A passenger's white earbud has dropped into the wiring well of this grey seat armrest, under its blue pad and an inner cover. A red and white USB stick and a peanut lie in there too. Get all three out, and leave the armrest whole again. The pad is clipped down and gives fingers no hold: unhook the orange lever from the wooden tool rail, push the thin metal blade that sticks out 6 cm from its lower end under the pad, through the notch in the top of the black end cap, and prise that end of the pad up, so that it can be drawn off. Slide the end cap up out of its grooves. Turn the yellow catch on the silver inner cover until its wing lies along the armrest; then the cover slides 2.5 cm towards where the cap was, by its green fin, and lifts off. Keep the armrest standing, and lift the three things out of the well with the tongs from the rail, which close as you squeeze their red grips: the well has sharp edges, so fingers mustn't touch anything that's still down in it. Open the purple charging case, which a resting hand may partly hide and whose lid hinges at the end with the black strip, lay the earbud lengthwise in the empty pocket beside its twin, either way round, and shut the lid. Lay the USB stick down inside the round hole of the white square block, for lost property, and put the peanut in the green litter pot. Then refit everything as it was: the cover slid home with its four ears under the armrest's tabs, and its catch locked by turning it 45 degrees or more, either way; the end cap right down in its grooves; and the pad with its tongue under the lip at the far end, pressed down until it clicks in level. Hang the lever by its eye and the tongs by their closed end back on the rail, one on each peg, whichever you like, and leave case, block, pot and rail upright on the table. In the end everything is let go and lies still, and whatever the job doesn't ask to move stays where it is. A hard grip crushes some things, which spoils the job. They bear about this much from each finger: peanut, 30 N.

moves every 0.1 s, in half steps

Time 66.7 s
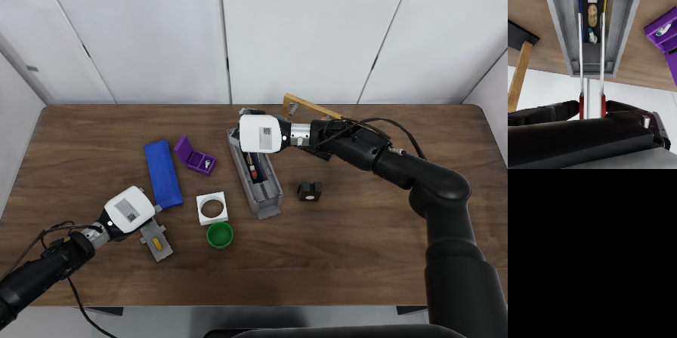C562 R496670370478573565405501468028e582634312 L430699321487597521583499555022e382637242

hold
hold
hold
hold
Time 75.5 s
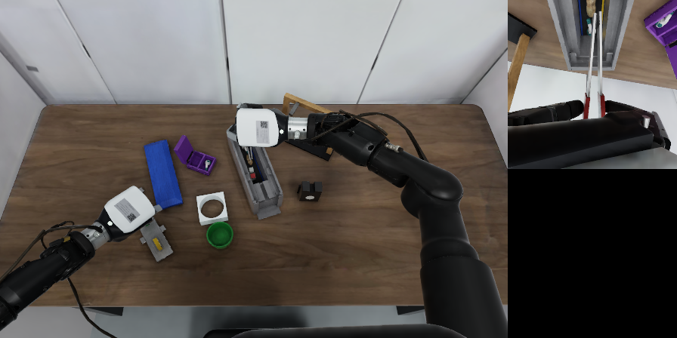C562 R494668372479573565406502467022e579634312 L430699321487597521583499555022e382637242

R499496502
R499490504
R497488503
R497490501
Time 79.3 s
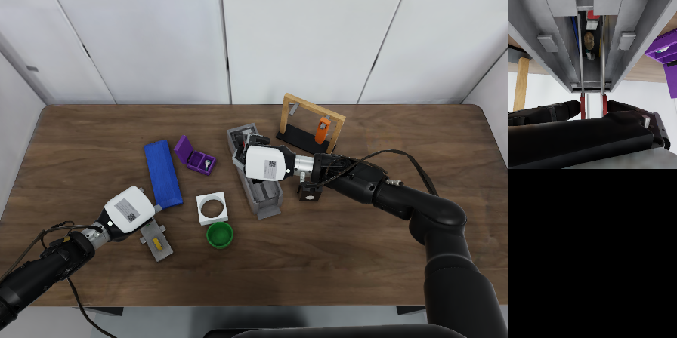C562 R497680363473557578405498469026e586649303 L430699321487597521583499555023e382637242

R497506497502498501468e496512494
R499506497503500499483
R499504497500500500484
R499504497501498498484
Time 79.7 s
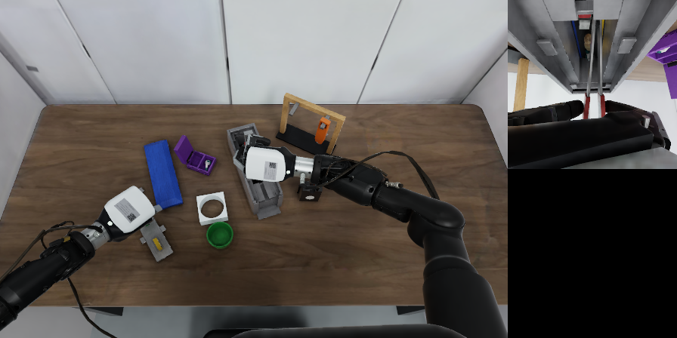C562 R498680363473556578405498469022e586650303 L430699321487597521583499555023e382637242

R499486504
R501468509501498496490
R499452515499500496490
R499444523497500497490
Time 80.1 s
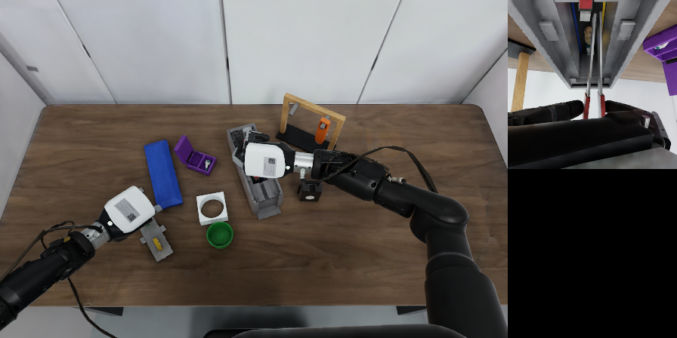C562 R497676363474559577405500468022e586646305 L430699321487597521583499555023e382637242

R492450531489498494490
R486456537482498492490
R483456545480500491490
R481456546479500493490
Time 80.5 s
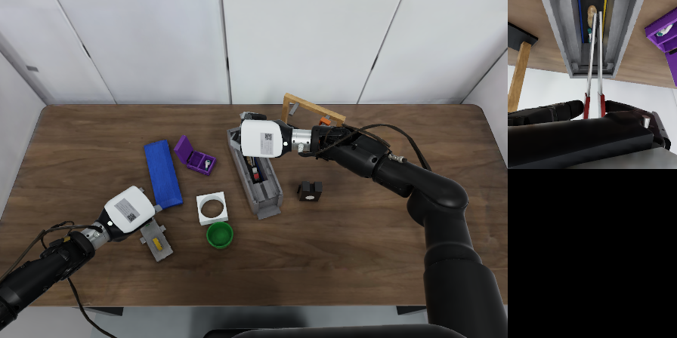C562 R496670370477571567405500468022e582638310 L430699321487597521583499555023e382637242

R488468532489500496490
R494480517
R497492503
hold
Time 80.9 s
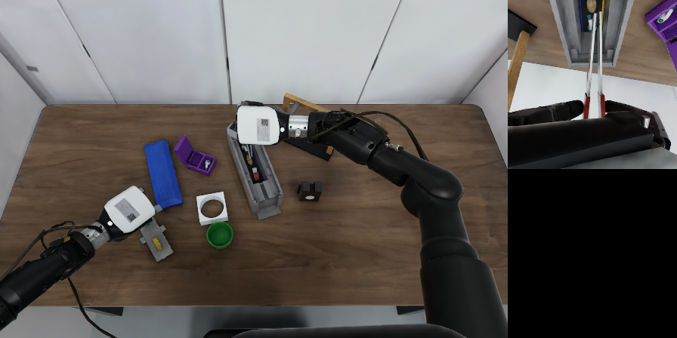C562 R495667373478573565405500468022e579634312 L430699321487597521583499555023e382637242

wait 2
R502488501500500500520
R504476501501500498520
R510466501518504497512
R516462501534508498500
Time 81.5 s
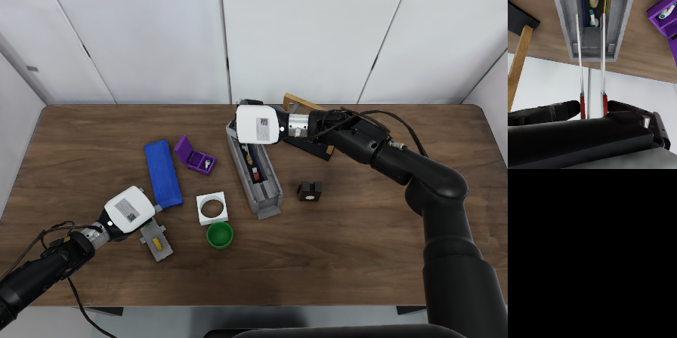C562 R495663373480568570405504469030e581633312 L430699321487597521583499555023e382637242

R519470494539510498500e543490491
R521484488535510497500e539494490
R521488486533510494500
R521482488535510497500
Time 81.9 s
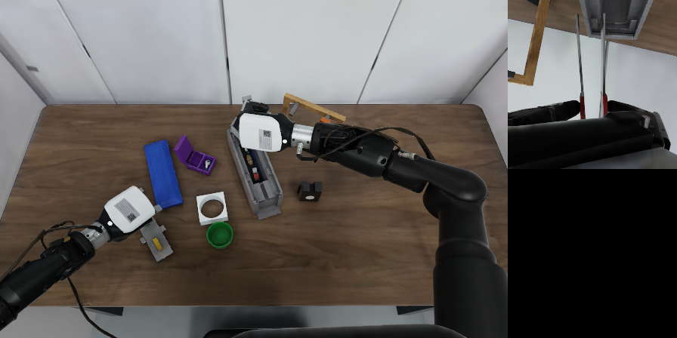C562 R499658372488548587403513479030e588632310 L430699321487597521583499555023e382637242

R523486488533512496500
R525492487531516495500
R524498485530518497500
R521502481527520500500
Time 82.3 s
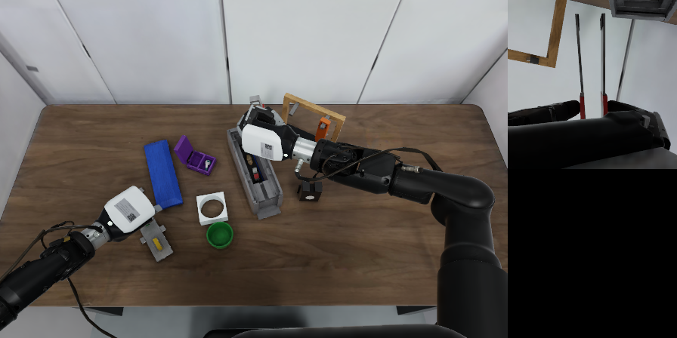C562 R504656371501527596402520495030e591636307 L430699321487597521583499555023e382637242

R525514481521524500500e505562470
R529522482518528504500e500572466
R531534483508534509500
R526540483503534511500
